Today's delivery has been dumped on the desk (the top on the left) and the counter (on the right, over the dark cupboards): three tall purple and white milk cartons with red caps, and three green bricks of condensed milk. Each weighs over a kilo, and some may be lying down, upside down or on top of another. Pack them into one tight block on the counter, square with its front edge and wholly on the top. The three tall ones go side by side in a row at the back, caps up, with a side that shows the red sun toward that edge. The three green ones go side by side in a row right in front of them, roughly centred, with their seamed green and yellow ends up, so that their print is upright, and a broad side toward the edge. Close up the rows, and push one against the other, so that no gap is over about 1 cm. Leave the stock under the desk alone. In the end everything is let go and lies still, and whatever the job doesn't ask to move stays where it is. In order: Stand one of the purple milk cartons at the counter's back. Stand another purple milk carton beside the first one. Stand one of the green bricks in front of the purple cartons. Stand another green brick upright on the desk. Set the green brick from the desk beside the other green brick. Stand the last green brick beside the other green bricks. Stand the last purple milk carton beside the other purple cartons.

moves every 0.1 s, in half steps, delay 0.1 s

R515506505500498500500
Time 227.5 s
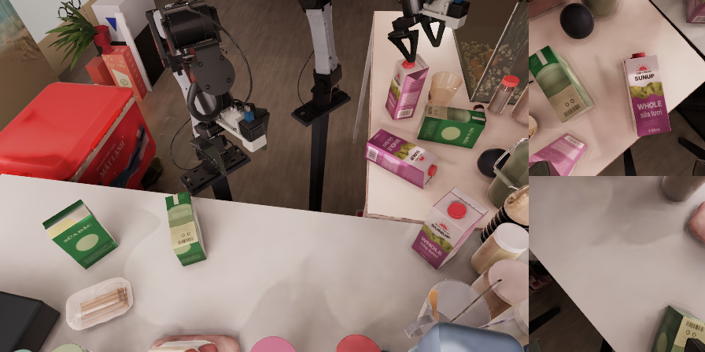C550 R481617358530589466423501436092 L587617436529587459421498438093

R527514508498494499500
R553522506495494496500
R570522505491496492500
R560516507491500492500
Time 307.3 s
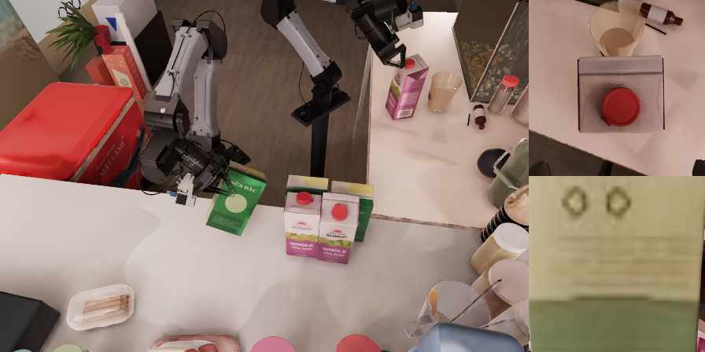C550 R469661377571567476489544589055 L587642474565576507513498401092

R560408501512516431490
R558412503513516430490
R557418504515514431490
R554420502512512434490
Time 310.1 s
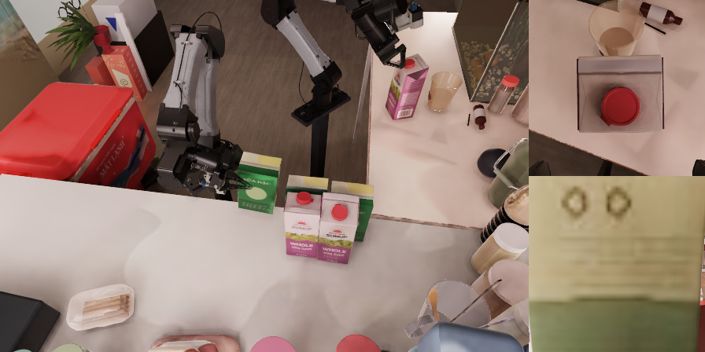C550 R481658383590539481519502598055 L587642473565576507513498401092

R507482498498500487490
R506484500496500489490
R506484500498500490490
R506484500498500490490
R506484500498500490490
R506484500498500490490
R505484497498500490490
R505484497498500490490
R506484500498500490490
R506486500498500490490
R506486500498500490490
R508488497498500487490
R511492494497500485490
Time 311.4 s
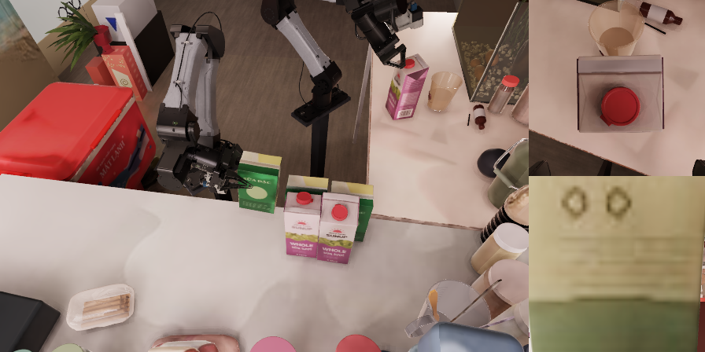C550 R481658382590539481519502598055 L587642473565576507513498401092

R515500489497498482490
R519510493503498479490
R523522498510498477490
R523532507517498478490
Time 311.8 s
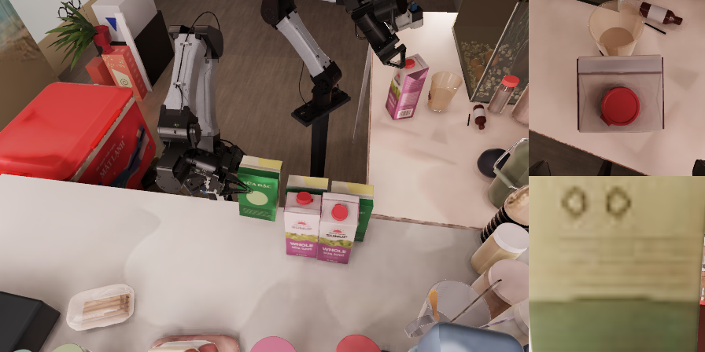C550 R482657377591535478519512597055 L587642473565576507513498401092

R524538513521496479490
R521536513520496480490
R518534516517496483490
R517530517516496485490
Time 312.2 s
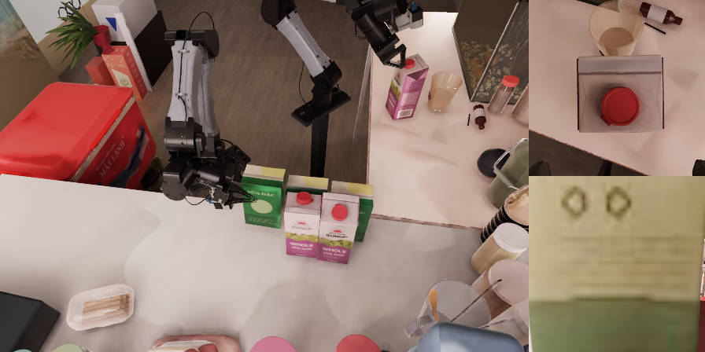C550 R484662374592531478520510598055 L587642473565576507513498401092

R514524520515496486490
R512522523515496486490
R512524523513496488490
R512520523509496489490
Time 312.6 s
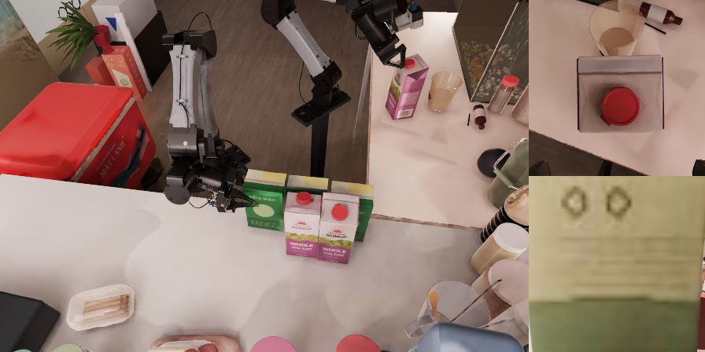C550 R485665374593530478521506598055 L587642473565576507513498401092

R510520525509496489490
R509520526509496489490
R507520525508496494490
R506520524508496494490
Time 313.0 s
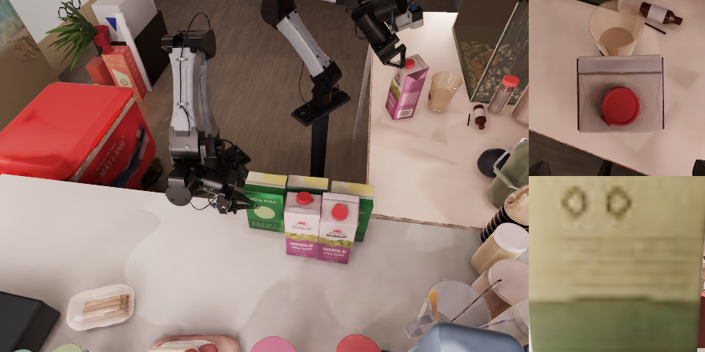C550 R485666373593529478521505598056 L587642473565576507513498401092

R506520521507498498490
R504524520506498500490
R504522520506498500490
R504520520
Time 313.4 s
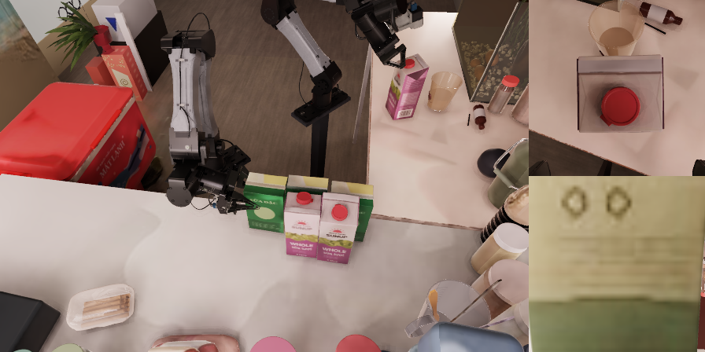C550 R485667373593530478521504598056 L587642473564576507513498401092

R506518521505498497490
R506516521505496497490
R504516522504496495490
R506516521504496495490
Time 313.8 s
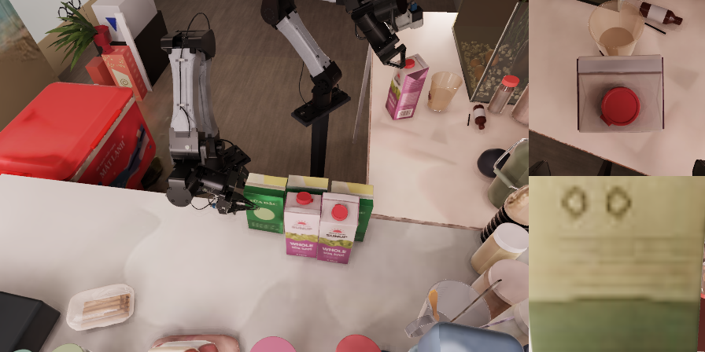C550 R485667373593531478521504598056 L587642473564576507513498401092

R504514520504496495490
R505510515
R502508513
R502508510
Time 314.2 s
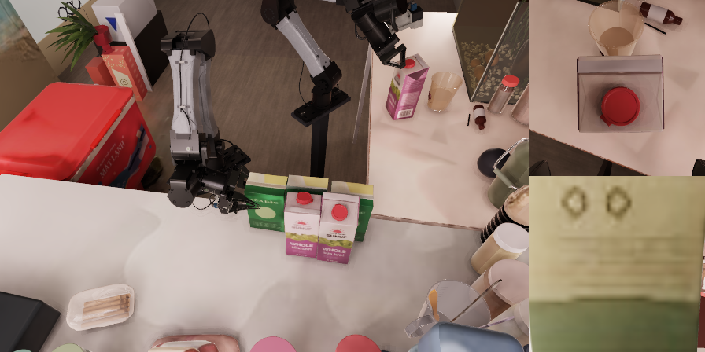C550 R485668375594529480520503598056 L587642473564576507513498401092

R500506506
R500506506
R500506503
R499506502
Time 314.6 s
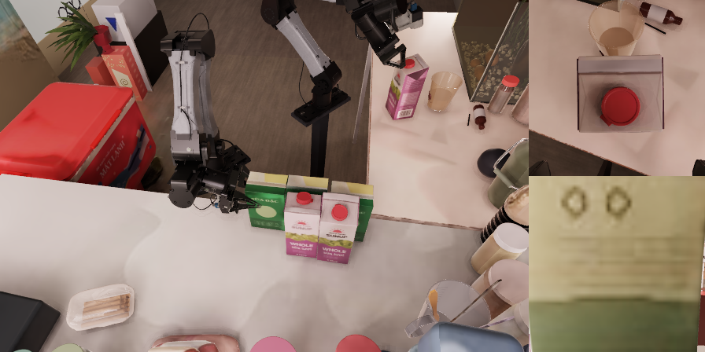C550 R486668376594528480519503598056 L587642473564576507513498401092

R499506502
R499504502
R498504499
R498504499
R498504499
R498504499
R498504499
R498504499
R498504499
R498504499
R498504499500502503517 L506514505502498501500
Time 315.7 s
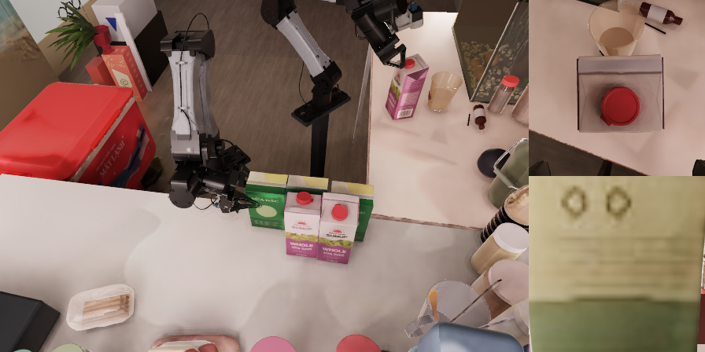C550 R486668376594528481519502598056 L587642473564576507513498401092

R497506500502502504517 L512526510503496503500
R496506499502504504514 L528550511
R491520492502506513500 L542564507
R489526491503508515500 L529554504505504507500
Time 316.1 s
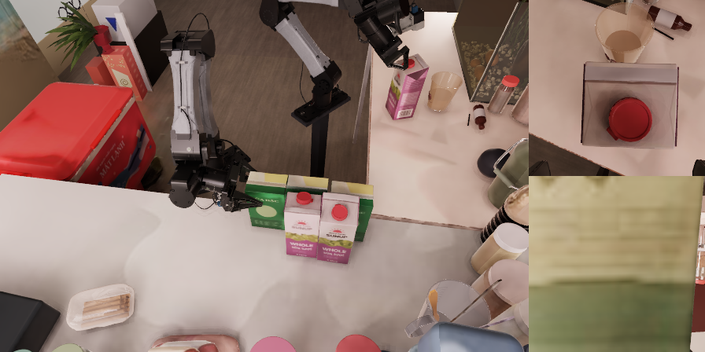C550 R487666377596523483517501598071 L591645476565575509518496402092

R483524486503510515500 L525548498505510507500
R479522482503512515500 L533540492502510501500
R469520481501512517500 L533536492502510501500
R462516480500510516500 L526532491502512501500
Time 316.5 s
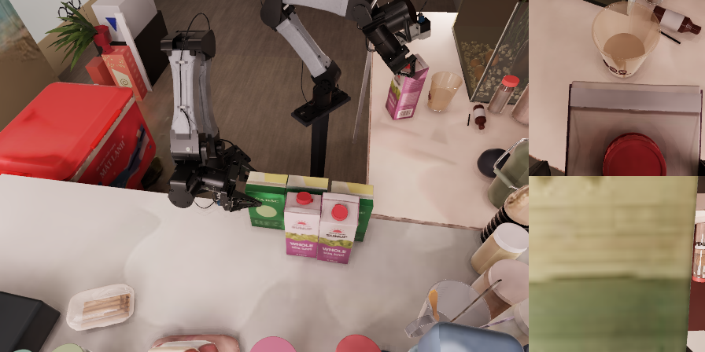C550 R486666377596522482519499598071 L597652476565575510518497402092

R456514483493508518500 L514522493502510501500
R455512488486504519500 L505514494502510501500
R451512489479500521500 L502508494502508501500
R448514492475496523500 L501506496502506501500
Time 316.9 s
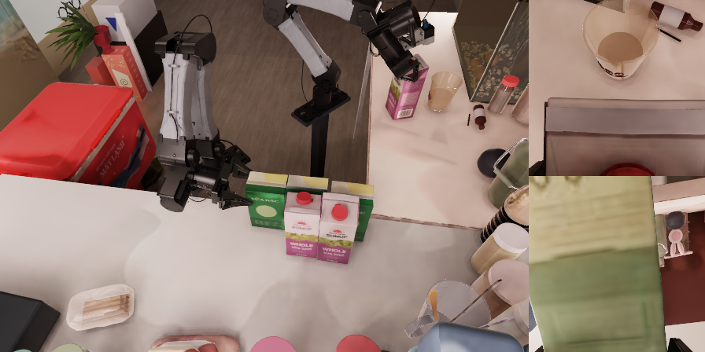C550 R481664377595522479525487596071 L599656476565576508516497401092

R443512493468494528500 L501506496502504501494
R437510496464490532500 L501506496502504501494
R430496479455488540522 L501506496502504501492
R430488468448486548522 L500504497502504501495
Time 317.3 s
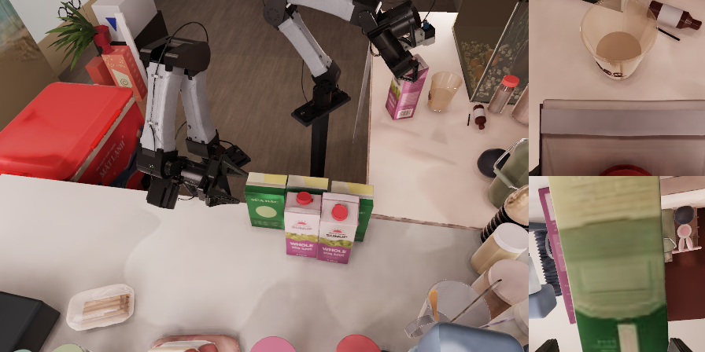C550 R471659374593522471531495595083 L599656475564576508515498401084

R448496481461484545510
R453492483468486543500 L501502498500500500460
R453482481472490545500 L501502498500500500460
R458484482475492541500 L500502500500500500460
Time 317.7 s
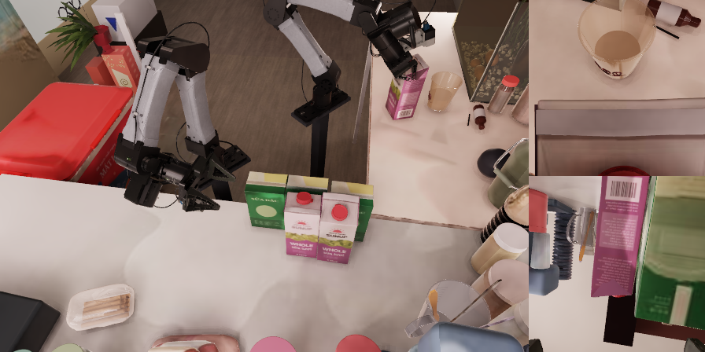C550 R465653368590526466530518594092 L599656475564576507514498401070

R459480480476494540500 L500502500500500500460
R457478476479496540500 L500502500500500500460
R459482477481498537500 L500502500500500500460
R457476476480500538500 L501488498
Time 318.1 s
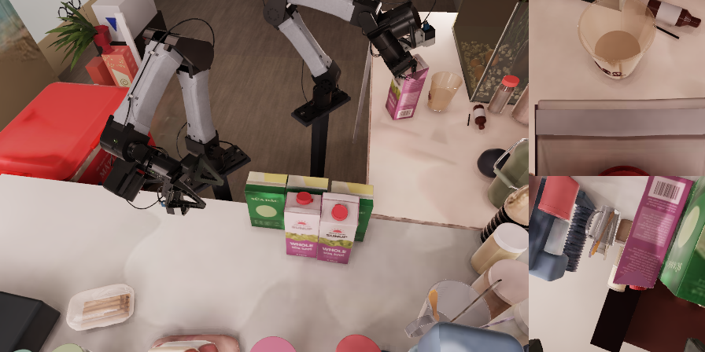C550 R459644361586530459528540588092 L599656475564576507514498401068

R454472471479502540500 L500476497498500499490
R457476473481502537500 L501470496
R451468468477504538500 L501440493
R445458463475508541500 L499410492498504496490
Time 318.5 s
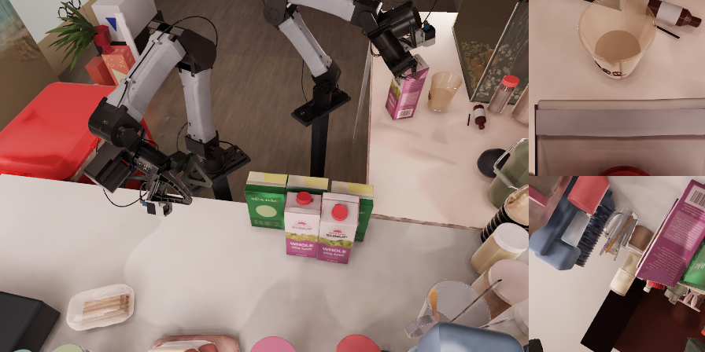C550 R455636356582532453525555580092 L599656475562578508514499401068

R437442453468510543500 L489386467494514489490
R437436453468510543500 L486368437488524477490
R437438456469512542500 L481348412481534467490
R451466471482510532500 L501356435479520460490
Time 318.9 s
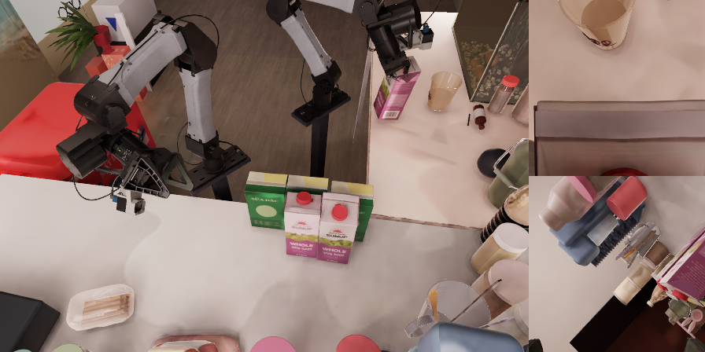C550 R448625348576532444518573566092 L591653469553585503501502400067

R451470471484510531500 L493350438474518459490
R454480473488510526500 L485358444475516462490
R454484473488510526500 L478358443475520465490
R459496477494510522500 L480356443471518464490
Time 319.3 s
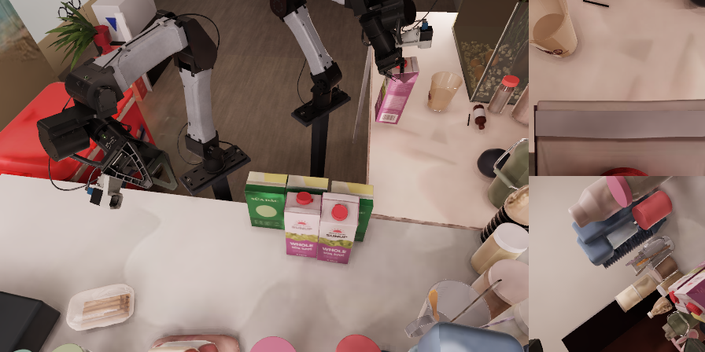C550 R444615344572529437512584553092 L584644455554583486479497402067

R463508481501510520500 L479356448469516465490
R468514485503510518500 L476358448468514467490
R469518489506510518500 L478358452467514468490
R471520491507510517500 L478360452467512468490
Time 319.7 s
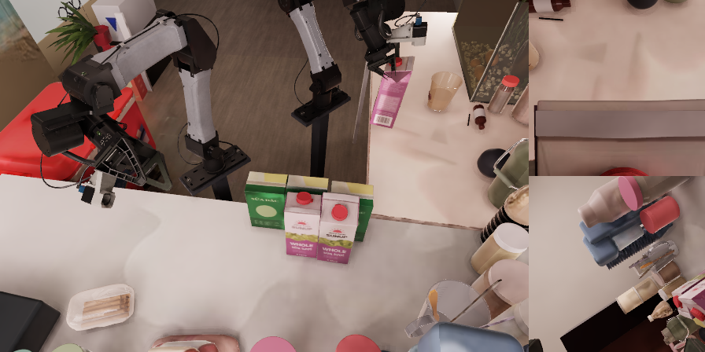C550 R443614343572528436511586550092 L576635445553580471461492408067

R471520491507510517500 L475364452467512471490
R471520491507510517500 L475366452467512474490
R475520492508510515500 L492380472468502475490
R481520494508508512500 L492380472467502477490
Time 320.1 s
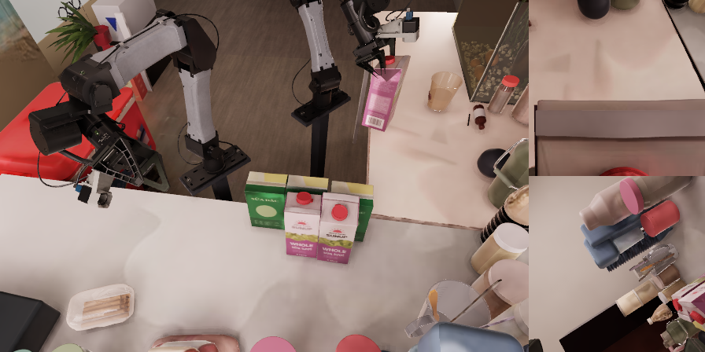C550 R442614343570530435510586550092 L568628436549577460448490415067

R485518495508506509500 L485376468466504475490
R490512496505504507500 L474366456464510477490
R494508498503502505500 L487374470462502480490
L487376473462502483490
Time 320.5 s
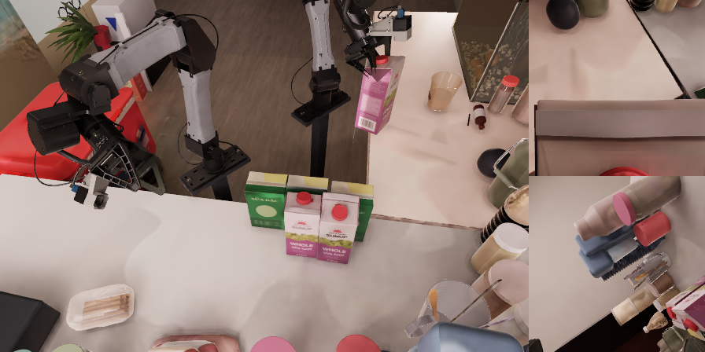C550 R440616342567535434508585553092 L561623429545575452437489423067

L484376470463504481490
L474368459460508482490
L485378471461502484490
L484376473459500486490
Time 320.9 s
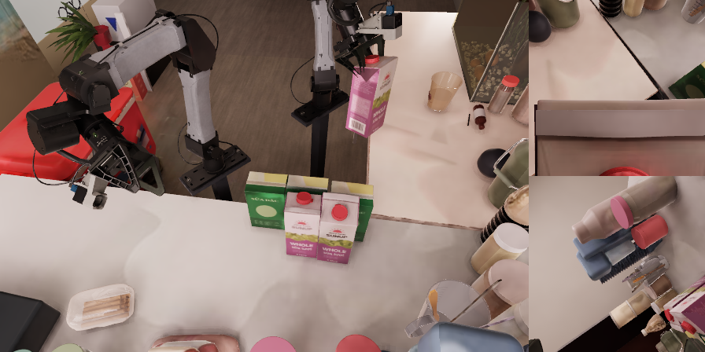C550 R439616342566536434507584553092 L553618422540573445427489432067

L479374469459502486490
L470366458456506486490
L485376474460500489490
L485376474458498490490
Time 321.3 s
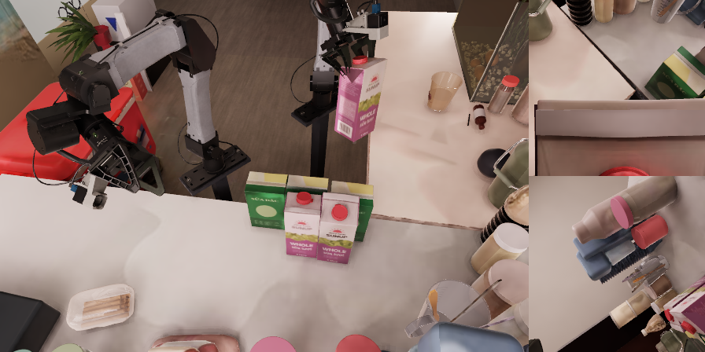C550 R439616342566536434507584553092 L543614414534571438419489443067

L481372470458500490490
L469366462457504489490
L484374476458500493490
L484376476458498493490
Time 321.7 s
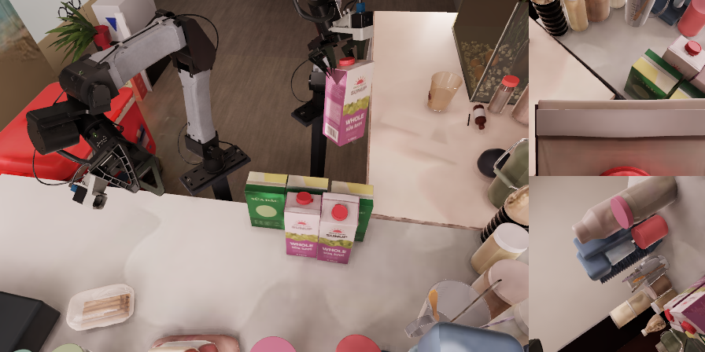C550 R439616342566536434507584553092 L534610407528569433413489452067

L478372470457500495490
L469368462456504493490
L483376474459500496490
L481378476459500496490
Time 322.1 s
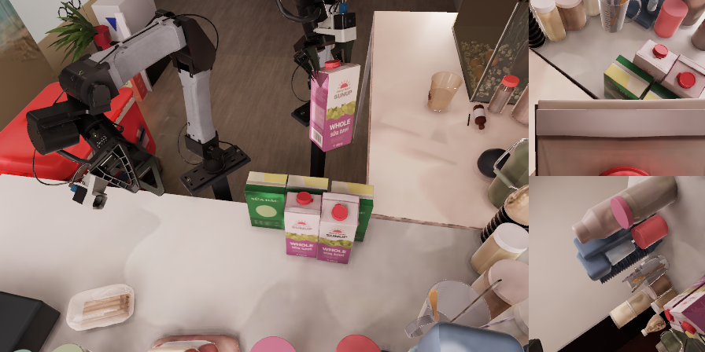C550 R439616342566536434507584553092 L526607402524567430410489458068

L477374472459502496490
L466370466459506496490
L481374476459502499490
L481376476459502499490
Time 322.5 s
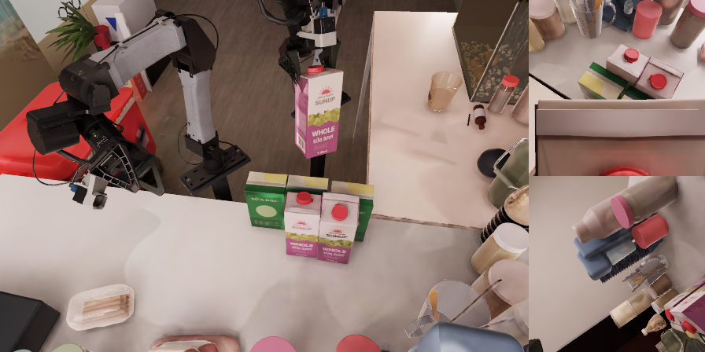C550 R440616342566536434507585553092 L515605394518566427406491468068

L475376473459502499490
L463374463457506500490
L480378474459502501490
L480380474460502503490
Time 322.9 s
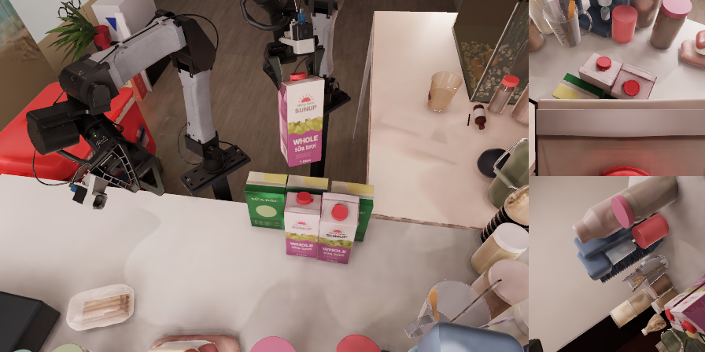C550 R440616342566536434507585553092 L506605387513565425403492477068

L475378473460502503490
L465376464459506501490
L479380479459502504490
L478386476462504504490
